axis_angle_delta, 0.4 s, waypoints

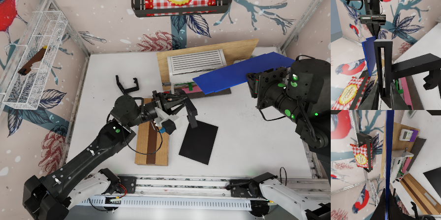R 296 -193 401, 81 30 -50, -47 -17 -86, 4. L 256 -5 332, 34 -94 1, -47 -17 -87, 20. Camera 0 5 853, 39 8 -92, 3 -100 -8

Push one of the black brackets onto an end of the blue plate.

right gripper: 0.0
left position: 1.3 0.1 1.9; rotation: 0.93 0.27 -0.26 1.2; gripper: 0.0
